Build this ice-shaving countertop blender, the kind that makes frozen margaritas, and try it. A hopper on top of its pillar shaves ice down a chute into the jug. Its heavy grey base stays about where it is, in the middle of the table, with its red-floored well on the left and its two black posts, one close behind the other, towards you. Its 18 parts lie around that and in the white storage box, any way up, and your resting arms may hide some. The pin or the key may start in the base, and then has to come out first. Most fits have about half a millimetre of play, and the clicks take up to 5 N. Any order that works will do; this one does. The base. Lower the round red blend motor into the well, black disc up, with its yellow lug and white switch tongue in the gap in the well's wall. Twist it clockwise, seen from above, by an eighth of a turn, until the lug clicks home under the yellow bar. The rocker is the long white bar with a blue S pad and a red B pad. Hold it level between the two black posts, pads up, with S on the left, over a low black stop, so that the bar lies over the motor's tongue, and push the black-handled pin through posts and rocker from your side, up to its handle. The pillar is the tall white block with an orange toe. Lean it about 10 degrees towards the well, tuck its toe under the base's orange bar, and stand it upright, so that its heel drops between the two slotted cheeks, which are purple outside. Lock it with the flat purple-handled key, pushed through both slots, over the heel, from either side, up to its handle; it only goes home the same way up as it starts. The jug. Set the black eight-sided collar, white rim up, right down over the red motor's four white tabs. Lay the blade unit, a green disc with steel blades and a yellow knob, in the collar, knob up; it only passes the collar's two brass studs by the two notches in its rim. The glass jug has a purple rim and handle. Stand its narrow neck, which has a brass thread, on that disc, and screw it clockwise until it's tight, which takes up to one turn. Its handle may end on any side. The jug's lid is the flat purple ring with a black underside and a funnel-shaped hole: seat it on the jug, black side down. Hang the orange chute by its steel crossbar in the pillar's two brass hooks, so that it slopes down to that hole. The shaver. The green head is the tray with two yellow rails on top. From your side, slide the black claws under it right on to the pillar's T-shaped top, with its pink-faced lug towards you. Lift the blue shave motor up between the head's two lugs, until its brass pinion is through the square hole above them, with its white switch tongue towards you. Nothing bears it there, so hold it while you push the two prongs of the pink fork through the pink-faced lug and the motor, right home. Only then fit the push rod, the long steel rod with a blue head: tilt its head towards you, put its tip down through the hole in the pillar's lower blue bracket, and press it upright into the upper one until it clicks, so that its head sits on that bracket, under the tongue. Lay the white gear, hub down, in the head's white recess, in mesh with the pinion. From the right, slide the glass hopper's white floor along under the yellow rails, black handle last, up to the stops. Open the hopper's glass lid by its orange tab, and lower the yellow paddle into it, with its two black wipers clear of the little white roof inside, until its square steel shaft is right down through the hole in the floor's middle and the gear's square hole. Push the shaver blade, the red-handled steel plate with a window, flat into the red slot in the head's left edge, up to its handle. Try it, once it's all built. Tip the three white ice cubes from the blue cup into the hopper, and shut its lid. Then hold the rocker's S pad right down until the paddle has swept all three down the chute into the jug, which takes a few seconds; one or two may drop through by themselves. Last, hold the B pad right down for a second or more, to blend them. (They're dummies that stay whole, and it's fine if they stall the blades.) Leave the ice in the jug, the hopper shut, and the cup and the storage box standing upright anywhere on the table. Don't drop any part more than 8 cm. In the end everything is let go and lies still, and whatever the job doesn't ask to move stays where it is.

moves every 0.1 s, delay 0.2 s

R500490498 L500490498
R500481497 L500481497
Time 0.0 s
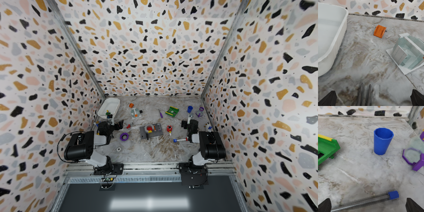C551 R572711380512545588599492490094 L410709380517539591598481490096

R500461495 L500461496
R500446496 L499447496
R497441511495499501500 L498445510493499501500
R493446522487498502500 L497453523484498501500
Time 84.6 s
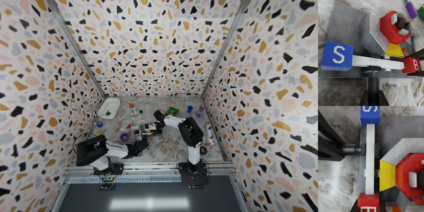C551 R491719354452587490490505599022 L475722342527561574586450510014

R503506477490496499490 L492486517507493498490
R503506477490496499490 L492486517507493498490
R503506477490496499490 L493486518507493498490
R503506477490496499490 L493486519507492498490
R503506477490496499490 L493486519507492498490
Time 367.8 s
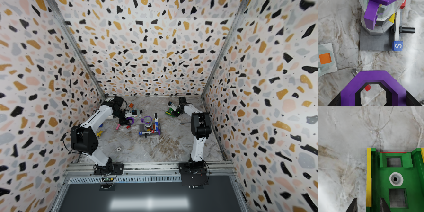C551 R537713401458584533561500579029 L446689367539592509520501402072

L544478506499481498490
L538482506499482497490
L539483507501482495490
L540483506502483494490
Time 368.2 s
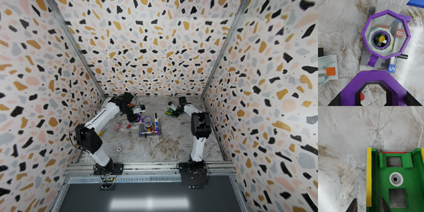C551 R537713401458584533561500579029 L461681368536592513535500406072

L539483505503485494490
L531484508504488494490
L524493509504490494490
L519500508504492494490
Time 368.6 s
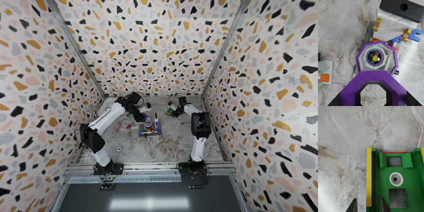C551 R537713401458584533561500579029 L472678368535592517547498412072

L519505507504494494490
L517505505503496495490
L513504506504497495490
L510502507504498495490
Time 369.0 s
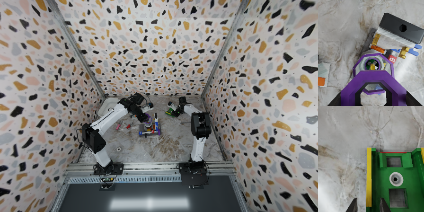C551 R537713401458584533561500579029 L476679368536591520553498415072

L508505506504499496490
L508503505504500496490
L508502505505500496490
L507501505505500496490
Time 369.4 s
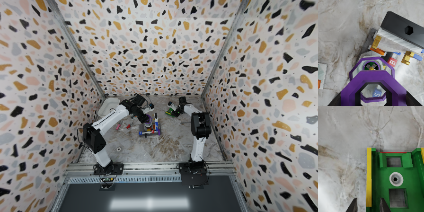C551 R537713401458584533561500579029 L477682368535591520555497416072

L507498505505500496490
L508493505505501495490
L508491504505501495490
L507491503504501495490
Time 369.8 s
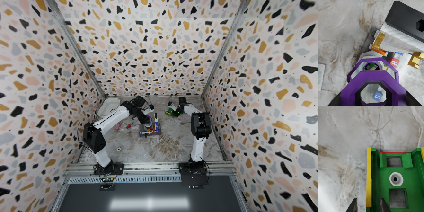C551 R537713401458584533561500579029 L477685368535592520555497417072

L507492503504501495490
L507492503504501496490
L507492503504501496490
L507491503504501496490
L507492503504501496490
L507492503504501496490
L507491503504501496490
L507491503504501496490
L507492503504501496490
L507492503504501496490
L507492503504501496490
L507492503504501496490
L507491503504501496490
L506492502503501496490
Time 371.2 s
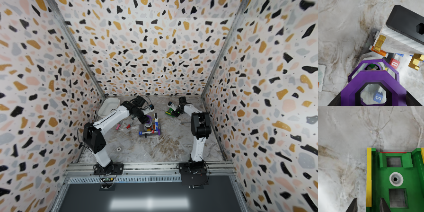C551 R537713401458584533561500579029 L478685369535591521555498417072

L505493500502501497490
L504494499502501497490
L503494499502501497490
L503494499502500497490
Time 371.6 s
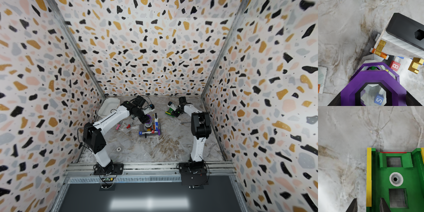C551 R537713401458584533561500579029 L478685370536590522555498416072

L503493499502500497490
L503492499502501497490
L503492499502501497490
L503492499502501497490
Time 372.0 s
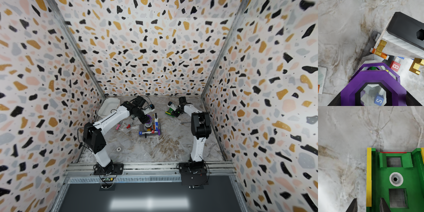C551 R537713401458584533561500579029 L478685370536590522555498417072

L503492499502501497490
L503492499502501497490
L503492499502501497490
L503492499502501497490
L502493498
L502495499
L501498499
L501498499
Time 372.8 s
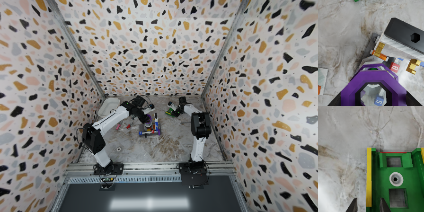C551 R537713401458584533561500579029 L479684370538589524555499416072

L501498499
L501498499
L501498499
L501498499
L501498499
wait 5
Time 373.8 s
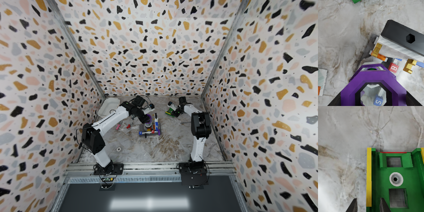C551 R537713401458584533561500579029 L479683369539589524554498416072

hold
L501504500500497499490
L502508500501496499490
L502509501501495498490
L501508503501495498490
L501507506502495499490
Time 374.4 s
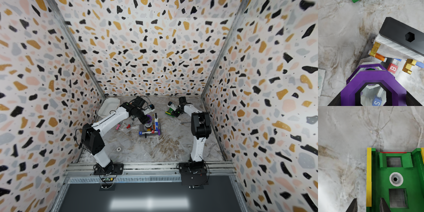C551 R537713401458584533561500579029 L480685368540589524555498417072

L500507505502496499490
L499507505502497500490
L498507503
L498507503
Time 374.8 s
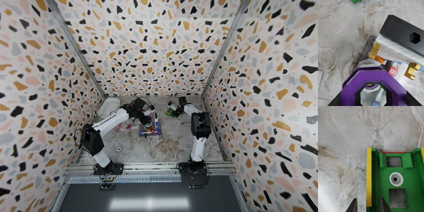C551 R537713401458584533561500579029 L480686369541587526557497418071

L497507502499498502490
L497507502499498502490
L497507502499498502490
L497507501499498502490
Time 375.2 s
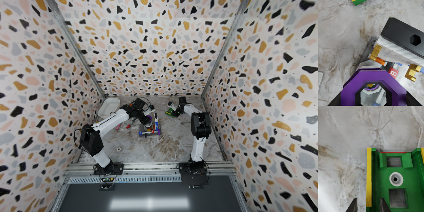C551 R537713401458584533561500579029 L481686369542587527558497418071

L497507502499498502490
L497507501499498502490
L497507501499498503490
L497507501499498503490
L497507501499498503490
L497507501499498502490
L497507501499498502490
L497507501499498502490
L496507501499499503490
L496507501499499503490
L496507501499499503490
L496507501499499503490
L496507501499499503490
L496507501499499503490
L497507501
L497507500
L497507500
L497507500
L497507500
L497507500
L496507501
L496507501
L496507501
L496507501
L496507501
L497507500
L498507499
L498507499
L498507500
L497507500
L498506500
L498507499
L498507499
L498507500
L497507500
L497507500
L498506499
L498507499
L498507499
L497506500
L497507500
L498507499
L498507499
L498507499
L497507500
L497507500
L497507501
L496507502
L496507502
L496507502499500503490
L496507502499500503490
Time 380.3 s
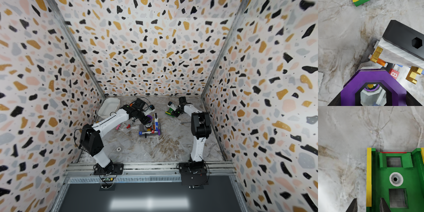C551 R537713401458584533561500579029 L481686369542586528558498419071

L496507502498500503490
L496507502498500503490
L496506501498500503490
L495507501
L495507501
L495507502498499502490
L495507502498499502490
L496507502498499502490
L495507502498499502490
L495507502498499502490
L495507502498499502490
L495507502498499502490
L495507502498499502490
L496507502498499502490
L496507502498499502490
L497501500498500502490
L498495497498500502490
L497498498498500502490
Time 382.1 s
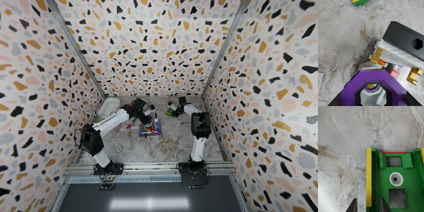C551 R537713401458584533561500579029 L481686370542587527558498419071

L495501500
L496502501499499501490
L496505501
L496508501
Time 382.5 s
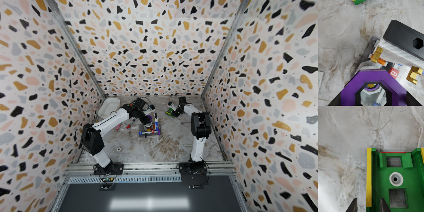C551 R537713401458584533561500579029 L481686370541587526558498419071

L496508501
L495507500
L495508499
L495508499
L495507499
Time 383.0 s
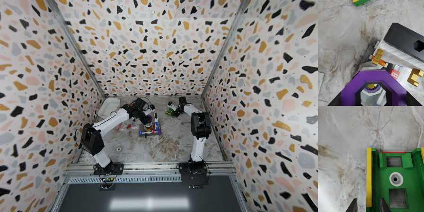C551 R537713401458584533561500579029 L481686370541587527558498419071

L495507499
L495507499
L494507499
L495507498
L495508498
L495508498
L495508498
L495508498
L495507498
L494508498
L494508498
L495508498
L494508498
L494510498
L494512498499499502490
L494514497
L494515496498500503490
L493517495496500504490
L491519493495499505490
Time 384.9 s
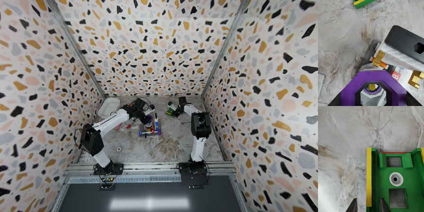C551 R537713401458584533561500579029 L482687371543586529558498419071

L490521492494499506490
L489523491494499507490
L488524490493499507490
L487526489492499508490
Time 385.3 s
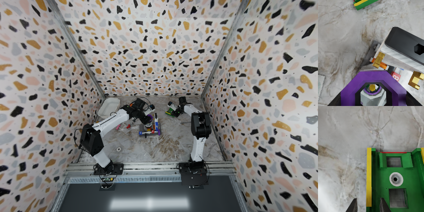C551 R537713401458584533561500579029 L482687371543585529558499419071

L487527486491500508490
L489524489492500507490
L488525489492500507490
L488527487491500508490
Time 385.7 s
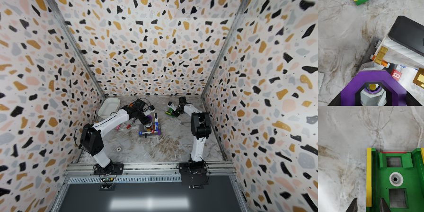C551 R537713401458584533561500579029 L481688370541586529558499419072

L487529486490500508490
L485530485490499509490
L485532484489499510490
L483534483488499510490
L483536482487499511490
L482538481487499511490
L481540480486499512490
L480542479485499513490
L500500500500500500490
hold
L499501499
L498501498
L498501498499500501524
L499501498499500501524
L499501498499500501521
L502496499
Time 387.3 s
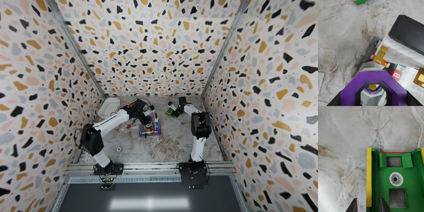C551 R537713401458584533561500579029 L480689370540587528559499419083

L504491500501501497500
L505490501502501496500
L506490501502501496500
L506490501502501495500
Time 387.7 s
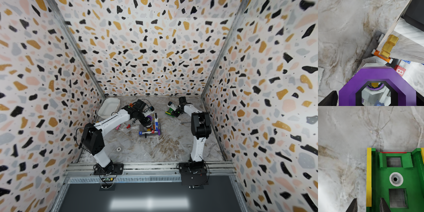C551 R537713401458584533561500579029 L479691370536589527560500420093

L506490501502501495500
L506490501502501495500
L507488502502501495500
L507487502503501495500
L507488502503501495500
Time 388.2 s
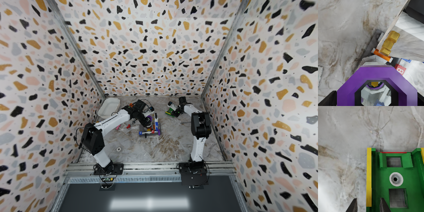C551 R537713401458584533561500579030 L478692369536589527560500420093

L507488502503501495500
L507488502502501495500
L507488502502501495500
L507488502502501495500
L507488502502501495500
L507488502502501495500
L507488502503501495500
L506489502503501496500
L504489502503501497500
L503490501502501497500
L503490501502501498500
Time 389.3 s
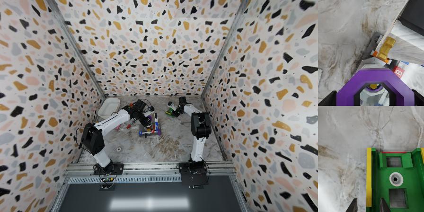C551 R537713401458584533561500579029 L479691370538589527559499419093

L502490501502500498500
L502490502502500498500
L502490501502500498500
L502490501502500498500
L502491501502500498500
L502490501502501498500
L502491501502501498500
L499484499502500498500
L495477497
L492470495
L489464492502500498500
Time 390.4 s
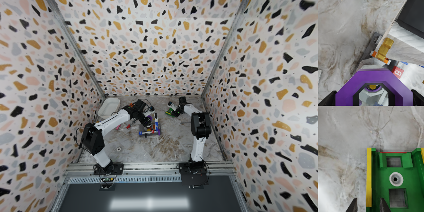C551 R537713401458584533561500579030 L479691369538589526559499419093

L487459490502501498500
L485459487
L479466497502499499495
L473474507502497499495
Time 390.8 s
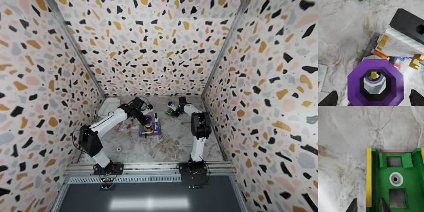C551 R537713401458584533561500579030 L477683369539588528560499420093

L470486519502494499489
L470494526502494498491
L475498527502495498495
L477502530502495498492
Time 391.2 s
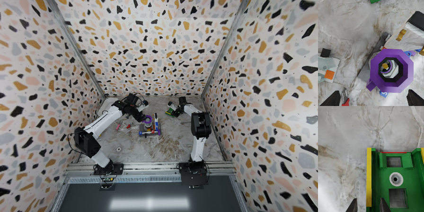C551 R537713401458584533561500579030 L468677373538587531565499424084

L478504532503495498492
L478505531503495498495
L476504532504495497492
L475503533505495497492
